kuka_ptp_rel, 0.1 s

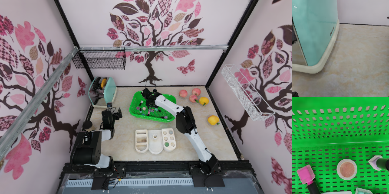R joints 40 143 131 -57 24 49, 476 4 73, 50 -11 -86, -24 -97 -1, 47. L joints 0 86 22 44 -4 -1, 392 323 118, 94 9 -32, 10 -100 0, 94. Camera -132 65 887, 64 0 -76, -1 -100 -1

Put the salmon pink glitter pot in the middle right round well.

R: PTP_REL {A1 0.01, A2 -0.12, A3 -0.12, A4 0.04, A5 -0.02, A6 0.00}
R: GRIP(47.3)
